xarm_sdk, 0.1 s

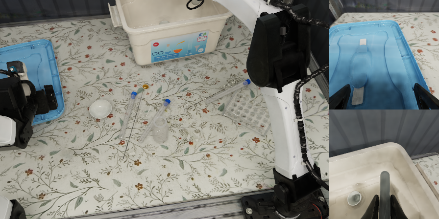R 607 -195 202, 77 -23 -59, -25 -97 6, 13. L 403 315 47, 87 11 -47, 10 -99 -6, 91. Camera -141 8 711, 54 -8 -84, -14 -99 0
right.set_servo_cartesian([606.8, -195.1, 201.6, 174.3, -53.4, -9.7])
right.set_gripper_position(126)
left.set_servo_cartesian([403.2, 315.0, 46.6, -172.8, -61.6, -0.8])
left.set_gripper_position(850)

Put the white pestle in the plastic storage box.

right.set_servo_cartesian([638.3, -203.9, 174.7, 180.0, -55.1, -18.3])
right.set_gripper_position(0)
left.set_servo_cartesian([403.3, 315.0, 46.8, -172.8, -61.6, -0.8])
